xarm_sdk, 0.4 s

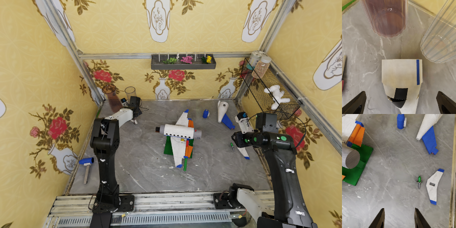R 234 -315 250, 56 10 -82, 18 -98 0, 39. L 537 303 79, 55 41 -72, 60 -80 0, 92. Camera -109 17 849, 64 -1 -77, -2 -100 0
right.set_servo_cartesian([234.1, -314.9, 250.1, -179.9, -34.7, 10.3])
right.set_gripper_position(354)
left.set_servo_cartesian([536.6, 302.6, 78.8, 179.8, -43.6, 37.4])
left.set_gripper_position(829)

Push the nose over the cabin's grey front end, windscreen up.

right.set_servo_cartesian([233.9, -315.0, 250.3, -180.0, -34.8, 10.3])
right.set_gripper_position(361)
left.set_servo_cartesian([551.6, 310.1, 60.9, 179.5, -43.5, 37.2])
left.set_gripper_position(841)
